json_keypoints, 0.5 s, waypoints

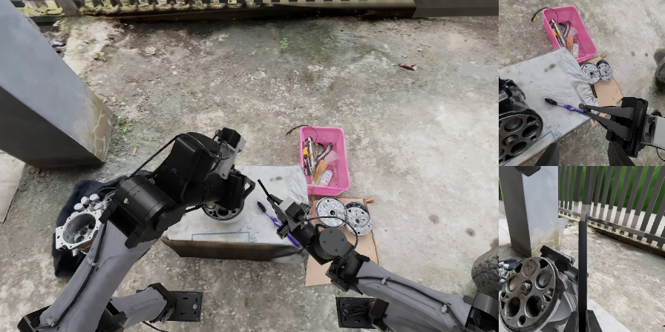R 264 4 485, 72 69 -2, 69 -71 13, 7. L 263 76 599, 41 -56 -72, -46 -81 37, 42. Camera 50 47 1106, 45 3 -89, 3 -100 -2
{"right": {"points": [177.8, -78.9, 486.5, 255.1, 13.8, 482.8, 273.8, -5.6, 486.3]}, "left": {"points": [214.0, 143.8, 685.6, 248.6, 51.3, 610.7, 277.5, 101.5, 587.9]}}

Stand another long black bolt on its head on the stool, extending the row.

{"right": {"points": [174.4, -78.8, 513.9, 251.5, 13.0, 525.4, 265.4, -1.2, 527.8]}, "left": {"points": [209.8, 139.8, 694.9, 243.2, 42.4, 625.7, 274.2, 90.4, 601.1]}}
